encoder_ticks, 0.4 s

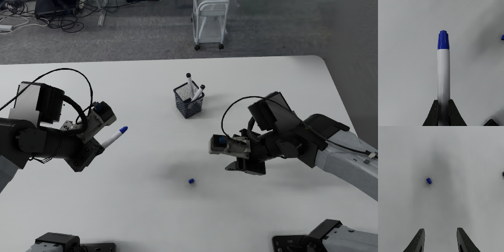R joints 32 75 53 -45 -24 -50, 212 -98 124, 9 54 -84, 100 -7 6, 42. L joints -9 66 61 -64 14 34, 236 232 171, 30 -29 -91, -71 -71 -1, 13. Camera -2 16 698, 49 -2 -87, -4 -100 0
2410,2904,2655,1535,1770,1478,42,1951,2794,2739,1318,2208,2433,13

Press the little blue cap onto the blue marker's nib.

2518,3095,2835,1443,1825,1351,42,1952,2790,2737,1315,2216,2435,0
